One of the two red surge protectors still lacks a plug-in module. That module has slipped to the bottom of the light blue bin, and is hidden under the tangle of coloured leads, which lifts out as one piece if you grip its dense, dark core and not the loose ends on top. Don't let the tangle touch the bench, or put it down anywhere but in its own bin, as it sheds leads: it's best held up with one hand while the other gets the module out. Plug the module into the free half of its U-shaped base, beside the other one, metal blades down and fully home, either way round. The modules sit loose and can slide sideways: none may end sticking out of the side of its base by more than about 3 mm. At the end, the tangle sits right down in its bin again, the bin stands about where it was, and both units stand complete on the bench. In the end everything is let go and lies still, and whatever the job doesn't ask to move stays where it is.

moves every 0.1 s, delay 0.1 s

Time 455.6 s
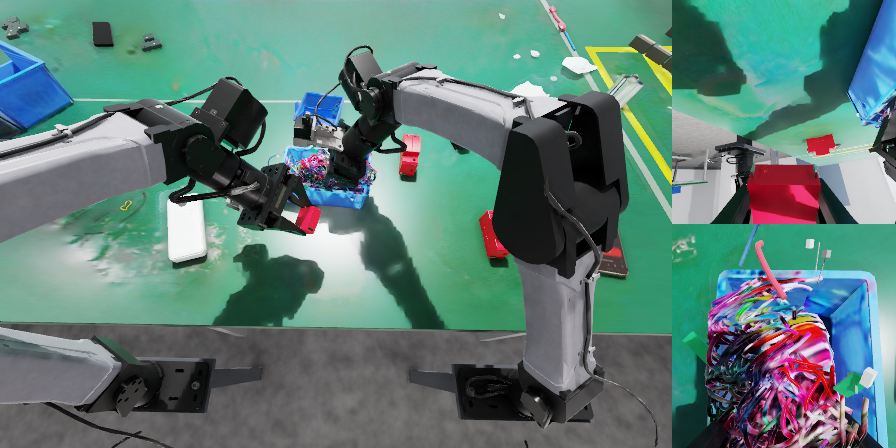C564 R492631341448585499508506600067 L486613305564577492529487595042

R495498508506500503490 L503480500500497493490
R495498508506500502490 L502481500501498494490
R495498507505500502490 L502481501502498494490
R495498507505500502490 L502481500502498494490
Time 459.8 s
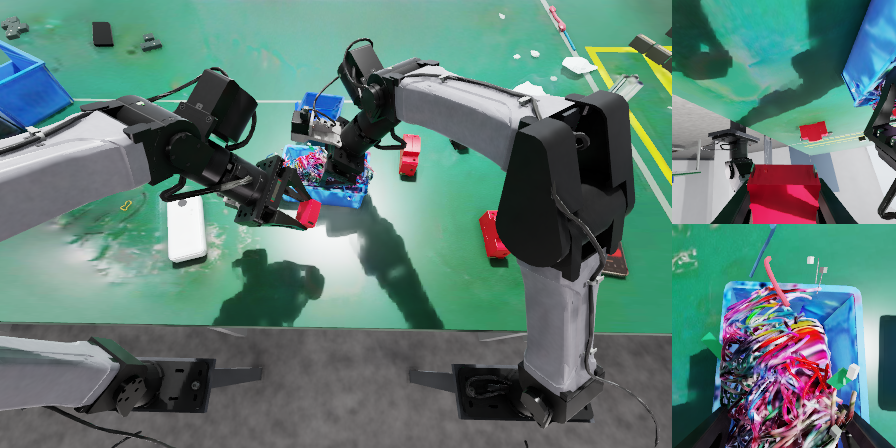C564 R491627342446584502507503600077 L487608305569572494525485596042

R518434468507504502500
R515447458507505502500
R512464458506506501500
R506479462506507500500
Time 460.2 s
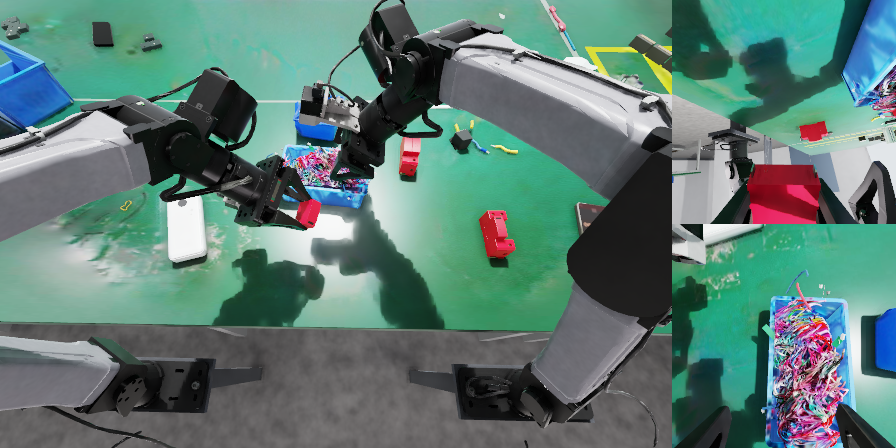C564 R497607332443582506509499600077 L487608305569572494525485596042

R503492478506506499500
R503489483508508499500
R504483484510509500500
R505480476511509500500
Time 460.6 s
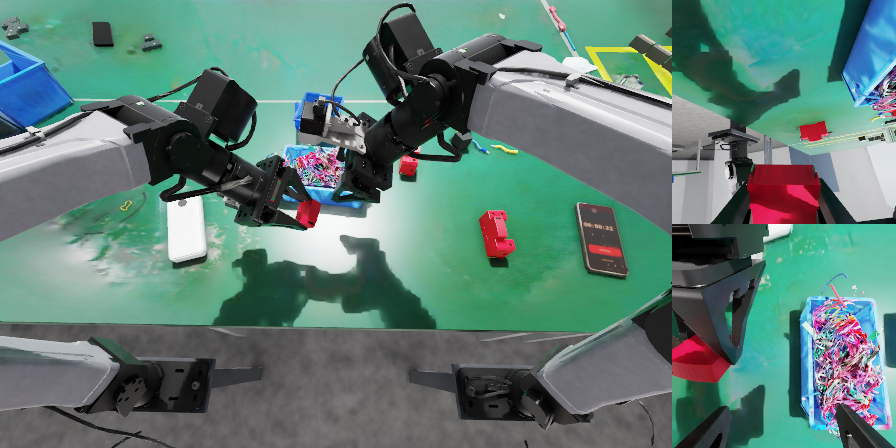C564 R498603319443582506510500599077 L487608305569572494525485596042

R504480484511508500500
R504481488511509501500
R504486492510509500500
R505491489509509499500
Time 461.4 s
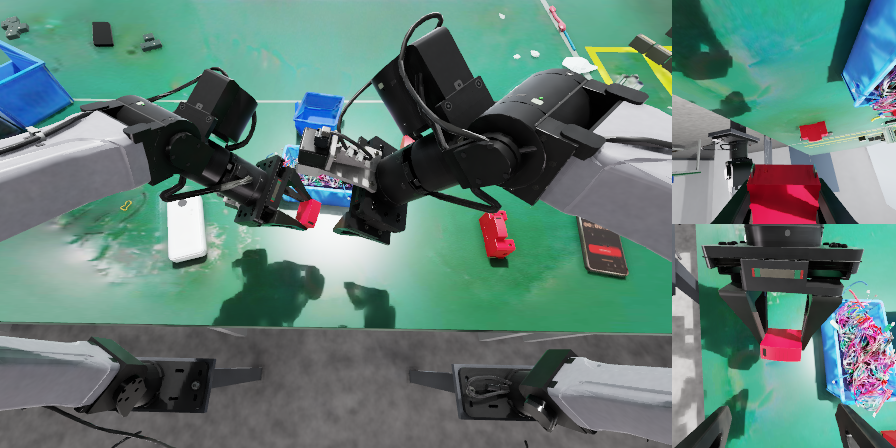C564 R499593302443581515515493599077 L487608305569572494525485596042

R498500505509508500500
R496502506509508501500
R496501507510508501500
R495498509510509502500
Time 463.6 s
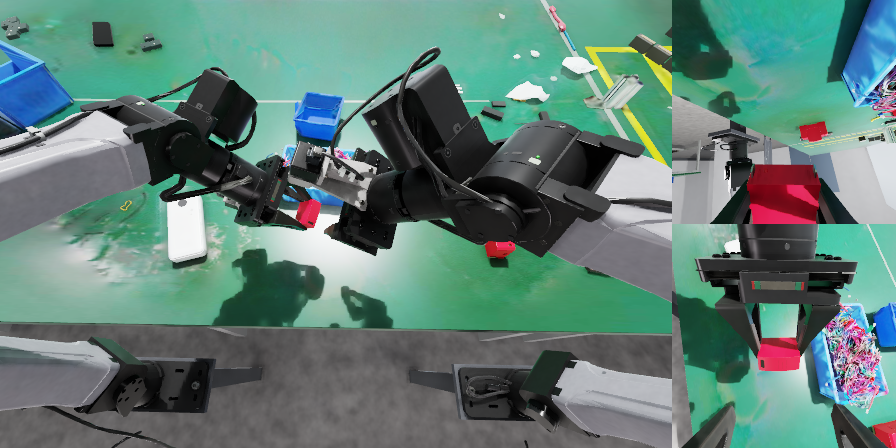C564 R497595302443577529525482595070 L487608305569572494525485596042

R484522505498498500500
R484523504498497501500
R487521503498498501500
R489518503498498500500
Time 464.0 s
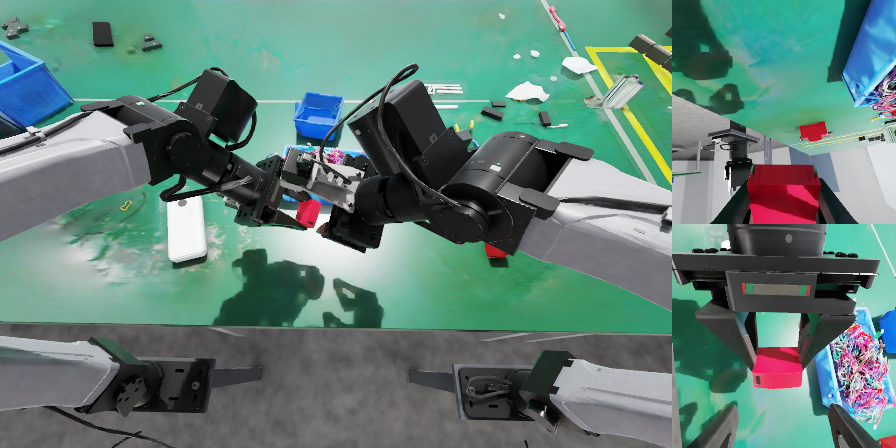C564 R493599303442576529524482595067 L487608305569572494525485596042

R489516502498498500500
R489516502497498500500
R489517501497498500500
R490517501497498499500
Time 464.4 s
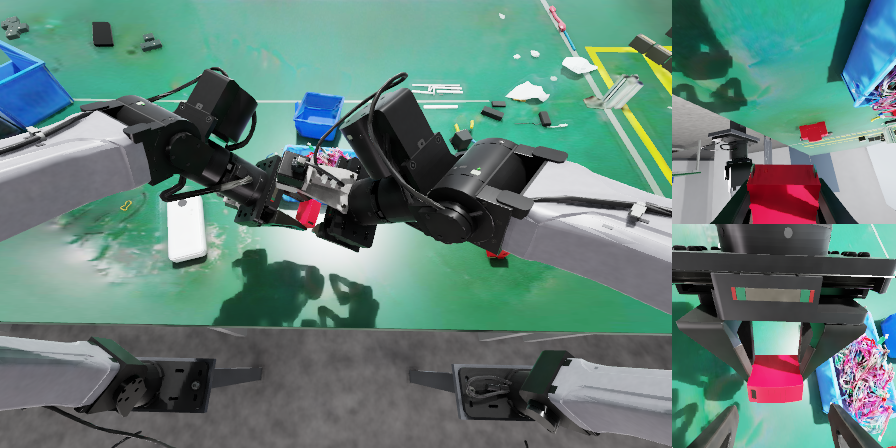C564 R491601305441576529524482595067 L487608305569572494525485596042

R491517500497498499500
R493515499497499499500
R495513498497499499500
R496512498497499499500
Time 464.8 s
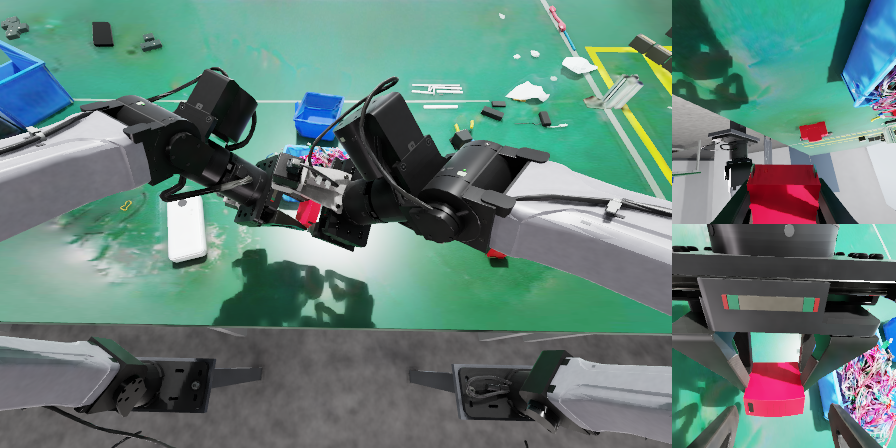C564 R490603305441575529524482595067 L487608305569572494525485596042

R497513498497499499500
R498513498497499498500
R498513498496499498500
R498511498497499499500
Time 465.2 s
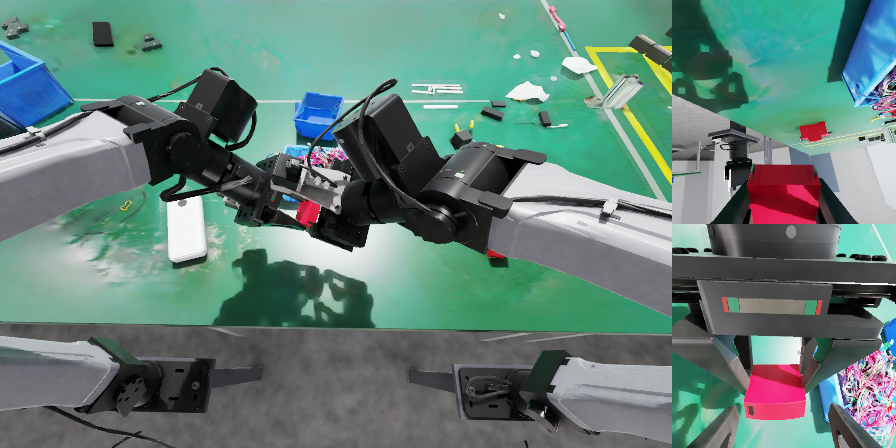C564 R489604305441575529524482595067 L487608305569572494525485596042

R498507498
R499502497
R498499498
R498499498
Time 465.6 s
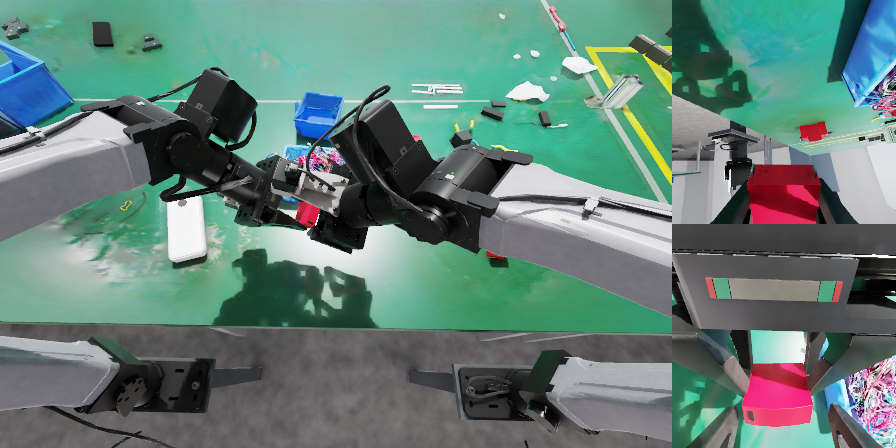C564 R489606305442577528523483596067 L487608305569572494525485596042

hold
hold
hold
R500500500500500500493
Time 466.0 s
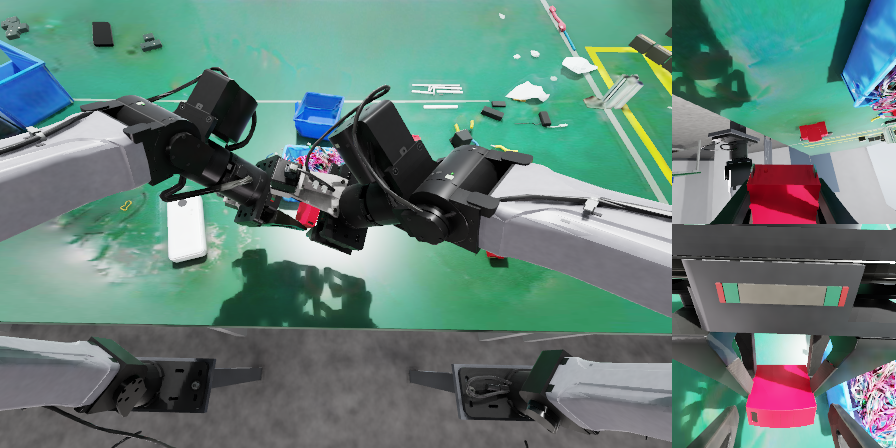C564 R489606305441576527523484596067 L487608305569572494525485596042

R500500500500500500493
R500500500500500500486
R500500500500500500486
R500500500500500500486
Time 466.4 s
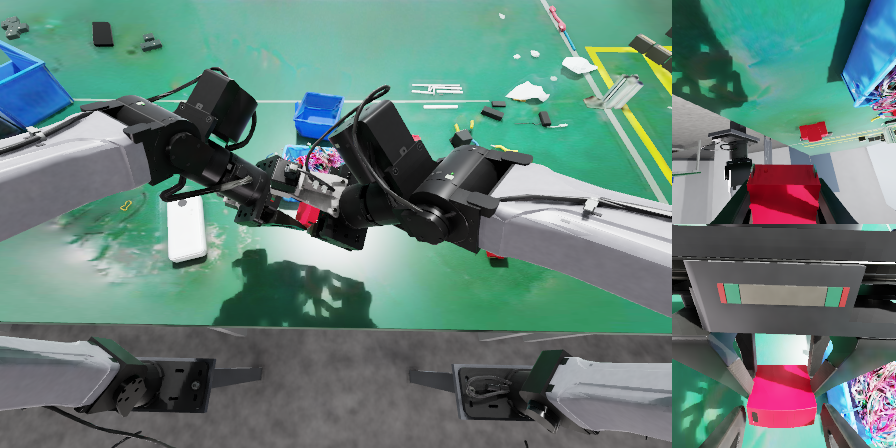C564 R489606305441576527523484596052 L487608305569572494525485596042

R500500500500500500486
R500500500500500500486
R501500501500500499486
R501500502500500499493
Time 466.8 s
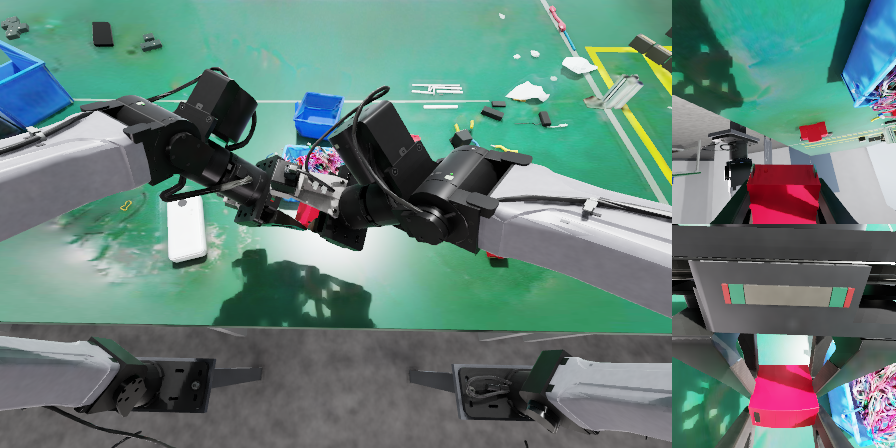C564 R489606304441576526522484596041 L487608305569572494525485596042

R501500501500500499493
R501500501500500499493 L500500500500500500523
L500500500500500500523
R514501500501500498490 L495495500500500500516
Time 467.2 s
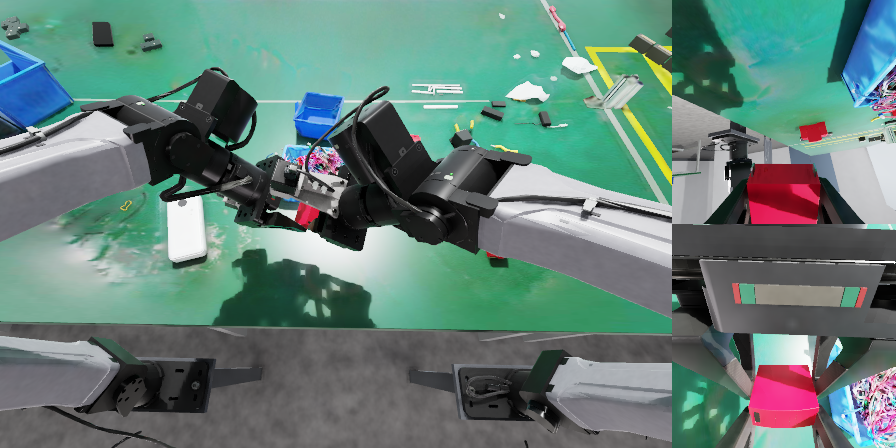C564 R489606304441577526522484596041 L487608305569572494525485596056

R527502499502501496490 L491491500
R541502499504501492490 L488487501
R551497500505501489490 L487482502
R555491502507501488490 L489477502
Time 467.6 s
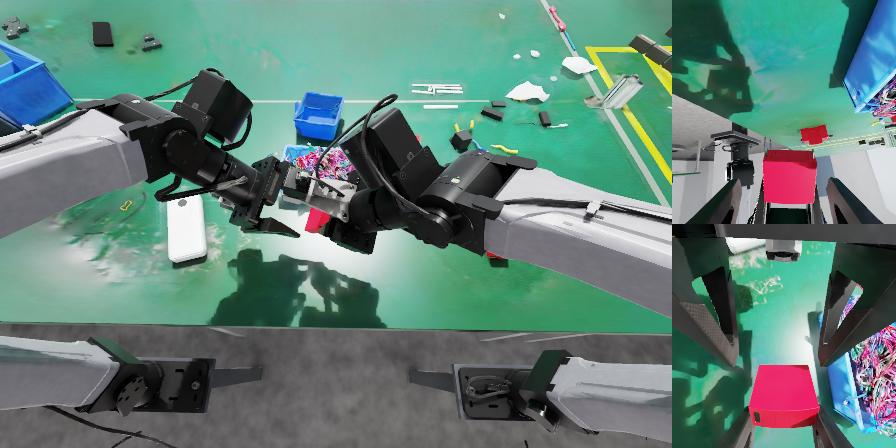C564 R494609304445579526522484596041 L484609305567574493524487596063

R544492501507500489490 L494476502503501497500
R546498499505500487490 L493474501503501497500
R550501499504500484490 L491473500503501496500
R557501500504500483490 L488469501504501496500
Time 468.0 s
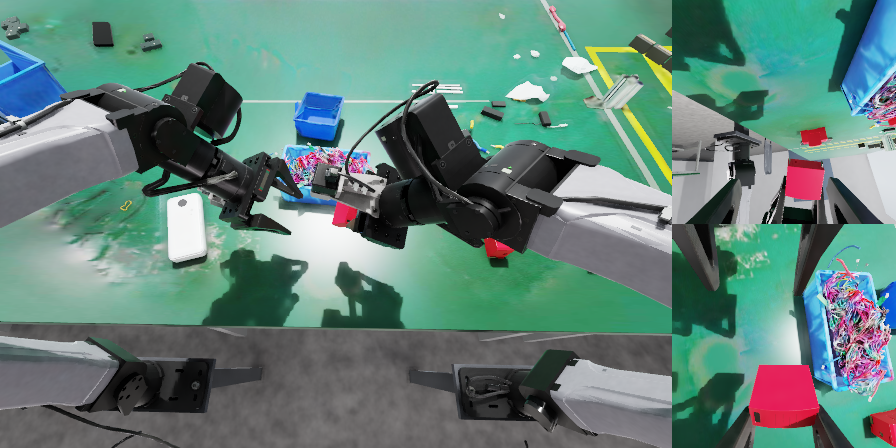C564 R505607306451582530521478595041 L481607306566575492524489596063

R550499498504500485490 L491470500504501495500
R550499496503499485490 L493470499504502495500
R552501496501498484490 L493471498503502495500
R558501496500498483490 L491471499503502495500
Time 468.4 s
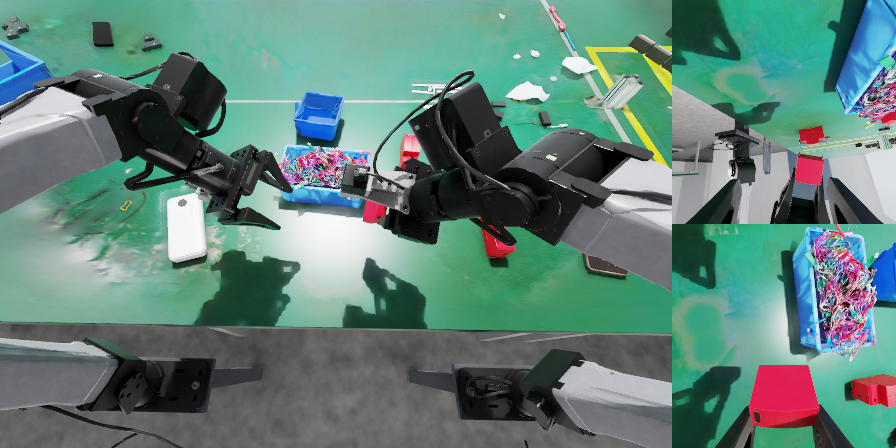C564 R518606307461586532519473594041 L477604307566575493523489597063

R548500495500498485490 L493473499503502495500
R547497494500497486490 L494475498504502496500
R548495494499496486490 L495476497503502496500
R555494496499497485490 L494476498503502496500
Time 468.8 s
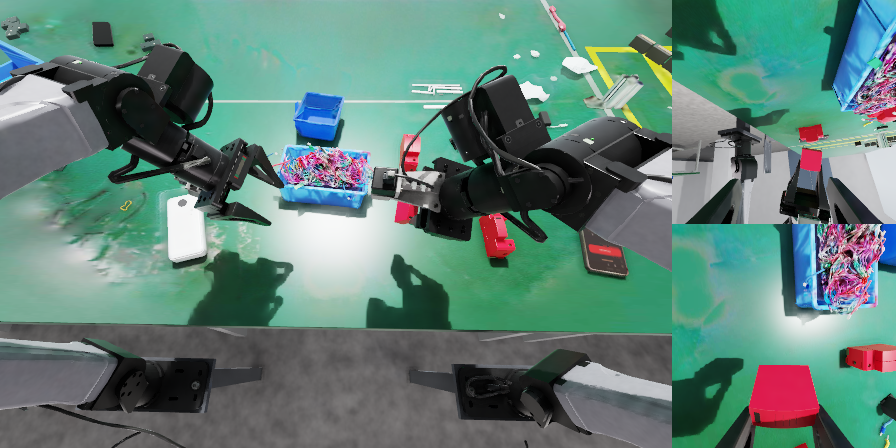C564 R531608308471591530516473595041 L474602307566575493524489596063

R545492495500497487490 L495477499504501495500
R544489495499495488490 L496478498504501495500
R546488495498495488490 L497479497503501495500
R552489497497495487490 L497479497503501495500
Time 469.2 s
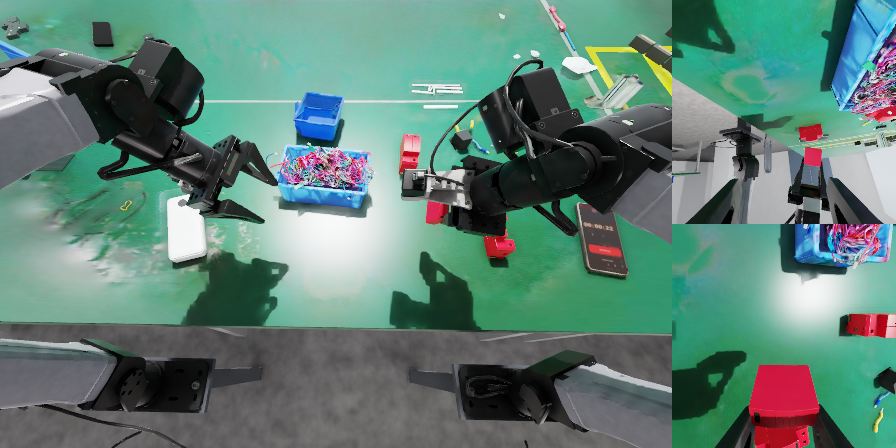C564 R544608310481594528512474596041 L472601307566575493524488596063

R542492494497495488490 L498479498503501495500
R542495491495494488490 L499478498504501495500
R545496491492493488490 L499478499504501495500
R552496493491494488490 L499478499504501495500
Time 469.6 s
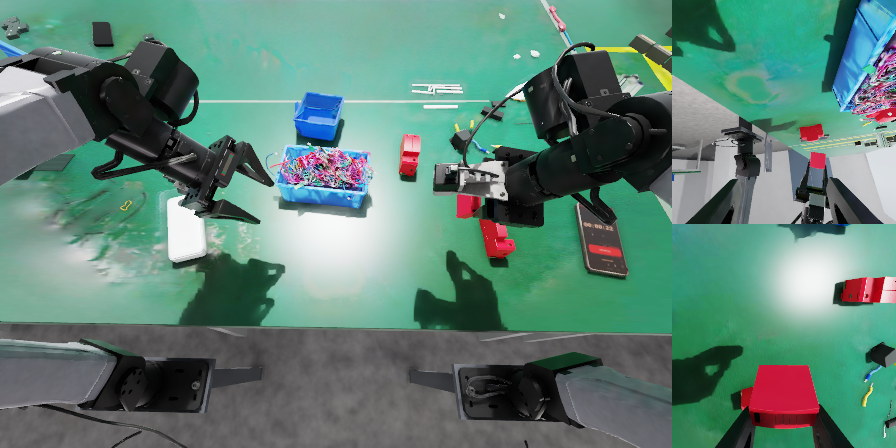C564 R556606311487596527508474596041 L470601307566575492524489596063

R541498492491494489490 L500478499504501496500
R539499489490493490490 L500479499504501496500
R537500487489492491490 L501479499504501496500
R539499488489494492490 L500480499504501496500
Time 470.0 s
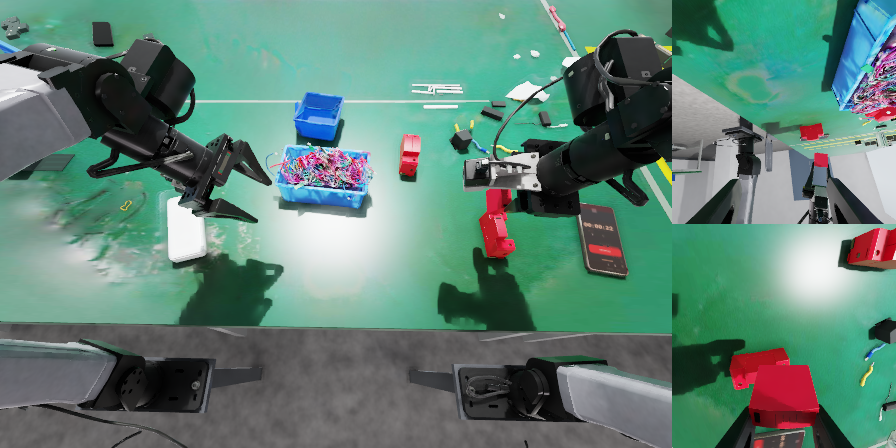C564 R568606313494597522504478598041 L470600307566574492524489596063

R535499488490494493490 L500480499504501496500
R526499486491494494490 L501480499504501496500
R519503486492495495490 L501481499504500495500
R513506485493496496490 L501481500504500495500
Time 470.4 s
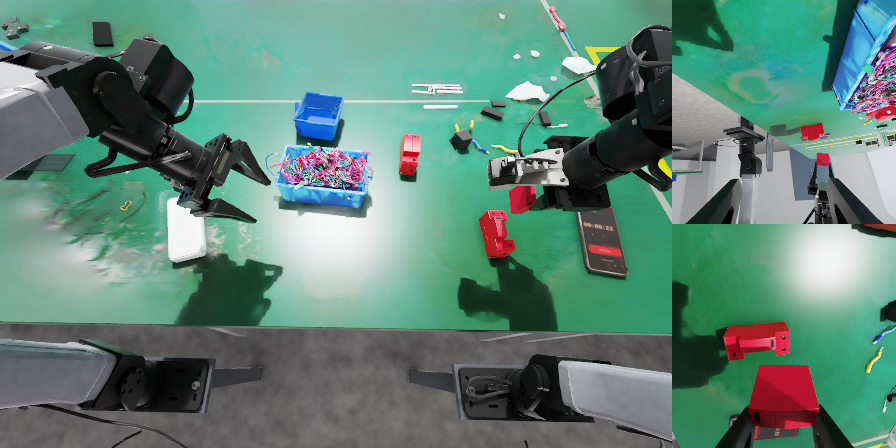C564 R578607314497598517500483598041 L469600307566574492525488596063

R511508486493497496490 L501483499503500496500
R510510486493498496490 L502488499502501497500
R510512486493498496490 L501495499
R511514486493499497490
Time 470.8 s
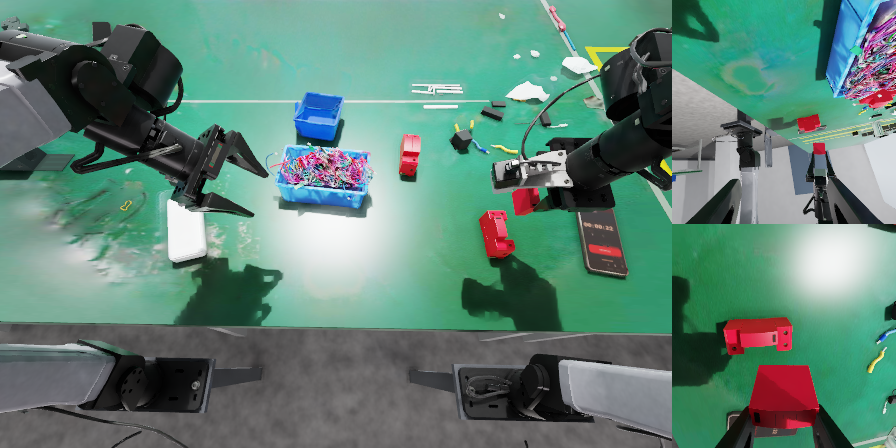C564 R579608314498599516498484599041 L470595307569572494524484596063

R511514487494499497490
R510511488495499497490
R508508490495499497490
R507506490496499497490
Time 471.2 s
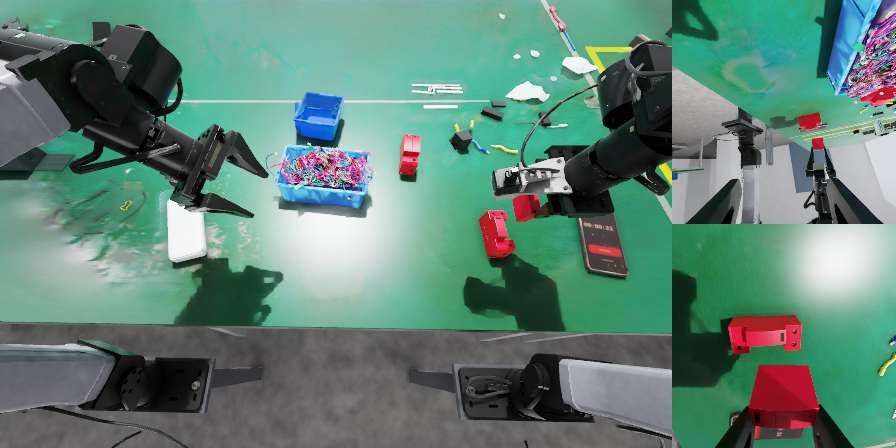C564 R581610313498599513497486599041 L470595307569572494525484596063

R506505490495500497490
R506504489496500497490
R506504488495500497490
R505504490496500498490
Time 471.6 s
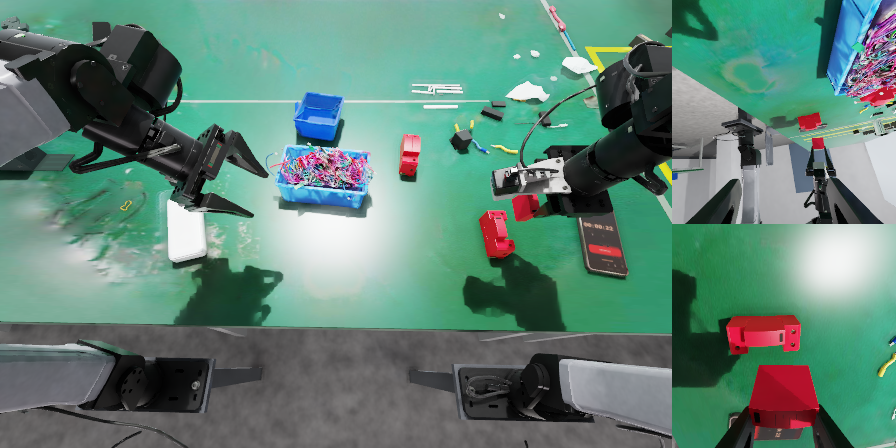C564 R581611313499599513497487599041 L470595307569572494525484596063

R504502492497500498490
R502501493
R500500494
R499500495
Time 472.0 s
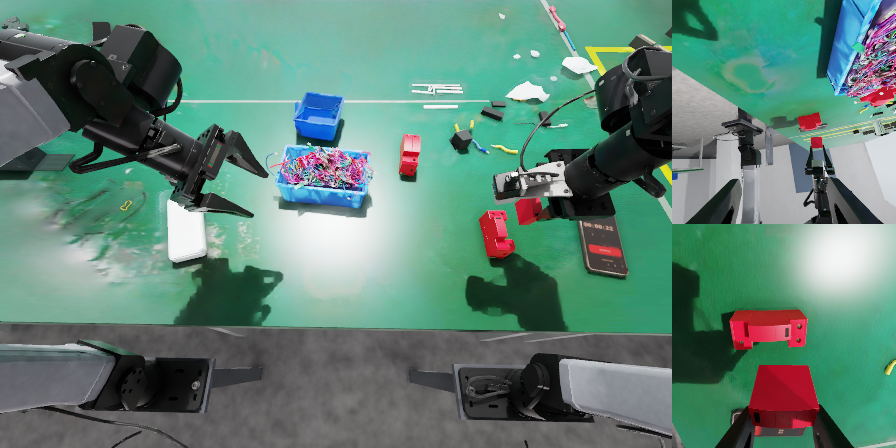C564 R582612312501599512497488599041 L470595307569572494525484596063

R499499496
R499499497
R499499498
hold
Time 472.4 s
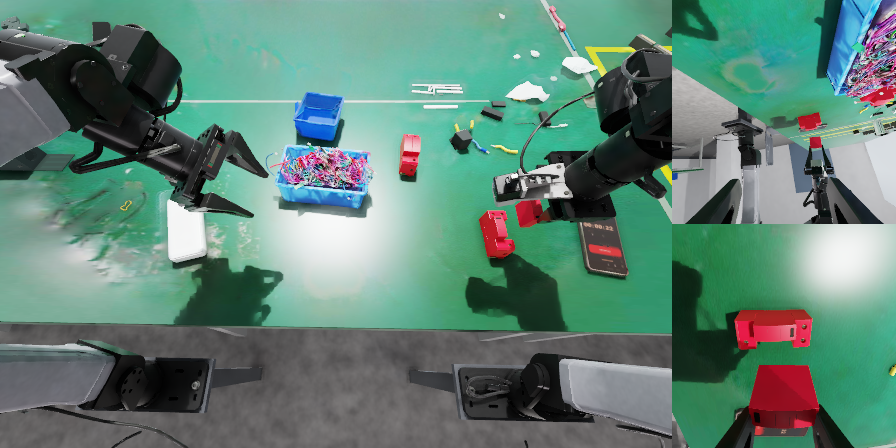C564 R582612311501599510497490599041 L470595307569572494525484596063

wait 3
R500502499
R501505498
R502508498
R503508500
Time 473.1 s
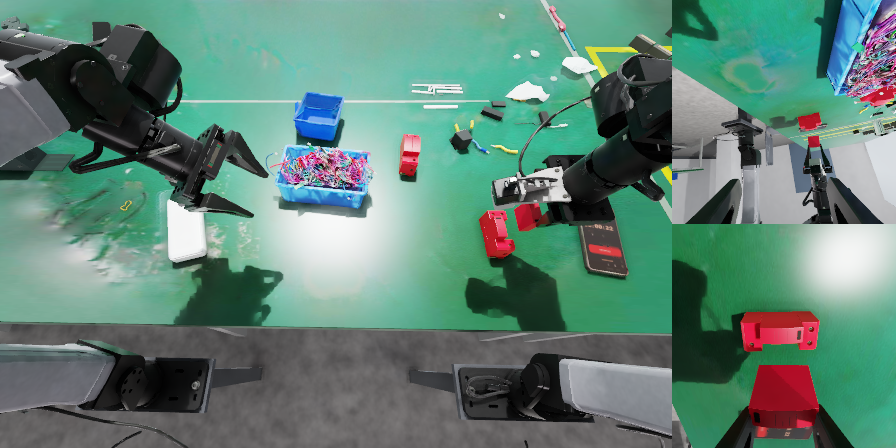C564 R582613309501600508497492600041 L470595307569572494525484596063

R502507504504500500490
R501507507505500500490
R501504510506500499490
R501503511506500499490
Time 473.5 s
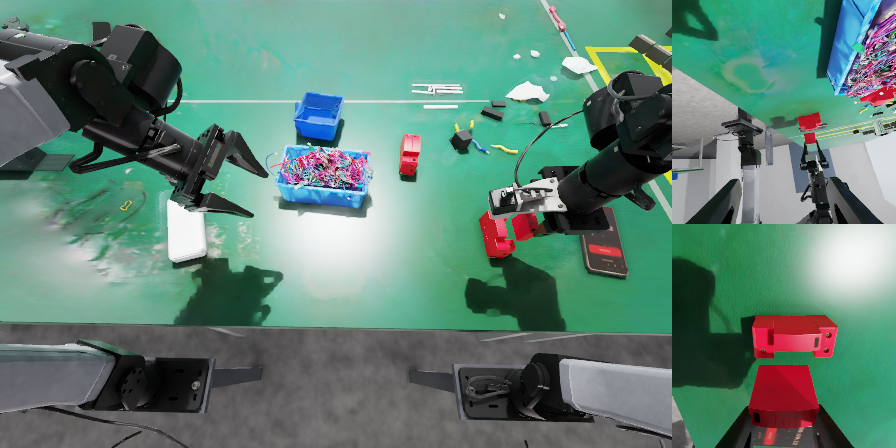C564 R582617307500600505497495600041 L470595307569572494525484596063

R501504511506500499490
R500503510506500499490
R500503510505500499490
R499502510506500500490
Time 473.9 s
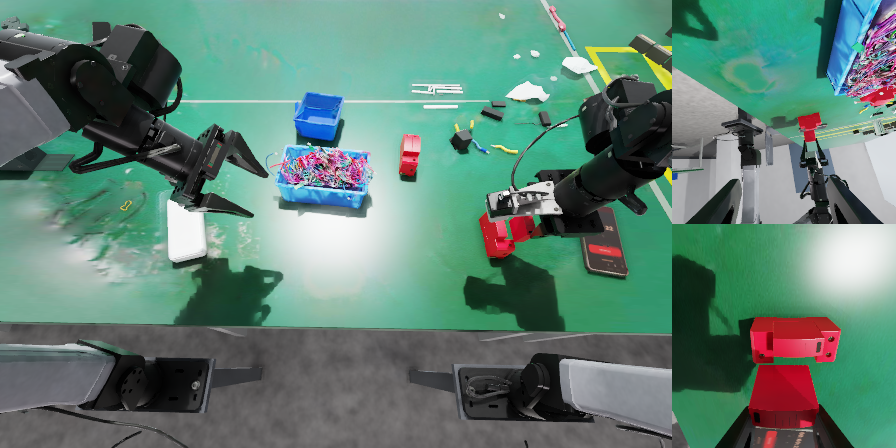C564 R582619307500600505497495600041 L470595307569572494525484596063

R499502510506500500490
R499503509505500500490
R499501510505500499490
R499501511505500499490
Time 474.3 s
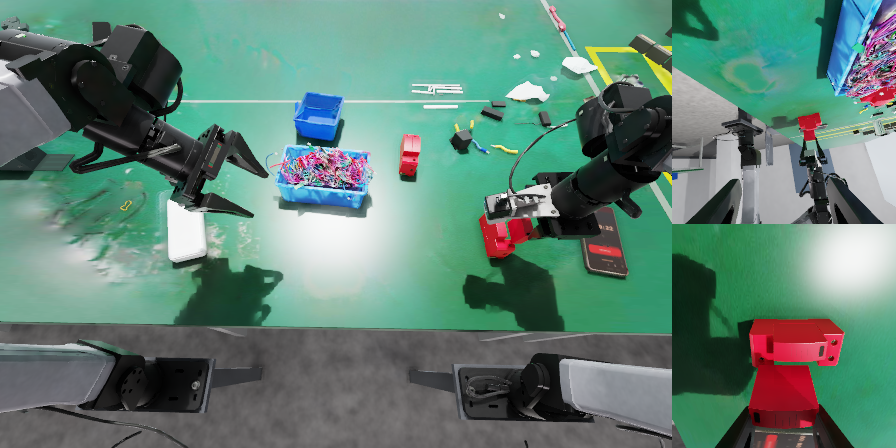C564 R582620307500600506497494600041 L470595307569572494525484596063

R499500510505500499490
R499500509505501500490
R499500509505501500490
R499499509504501500490
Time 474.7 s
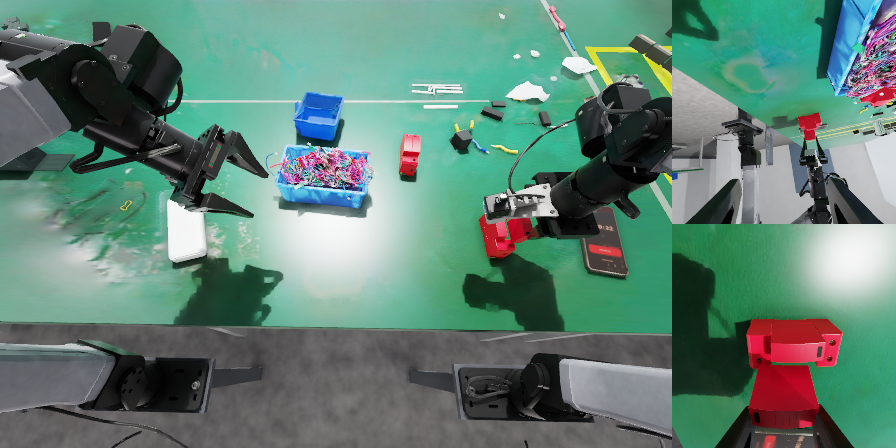C564 R582621307501600506497494600041 L470595307569572494525485596063

R500498509504501499490
R500498508504500500490
R499498506503500500490
R499498504
